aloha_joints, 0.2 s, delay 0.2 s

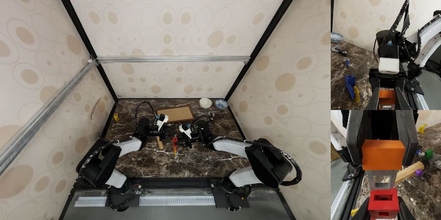R joints 30 89 35 21 -60 -8, 226 -7 147, -6 96 -26, 93 -4 -36, 34. L joints -27 90 35 52 62 -20, 254 8 220, 1 -100 -2, -92 -2 39, 23. Camera -55 64 799, 63 -1 -77, -1 -100 0
[-0.477, 1.574, 0.604, 0.909, 1.082, -0.349, 0.24, 0.524, 1.547, 0.616, 0.367, -1.046, -0.133, 0.36]

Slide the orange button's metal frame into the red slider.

[-0.477, 1.574, 0.591, 0.937, 1.086, -0.338, 0.00, 0.523, 1.565, 0.613, 0.405, -1.077, -0.135, 0.00]
